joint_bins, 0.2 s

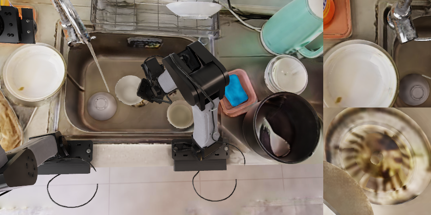R joints 31 122 36 8 -13 51, 221 -44 86, 5 31 -95, -32 -89 -31, 5. L joints 12 77 99 -85 6 11, 273 270 518, 44 0 -90, -1 -100 0, 92. Camera -5 5 1049, 18 -12 -98, -2 -99 12

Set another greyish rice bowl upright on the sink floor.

128 127 116 135 124 116 0 128 128 128 128 128 128 255
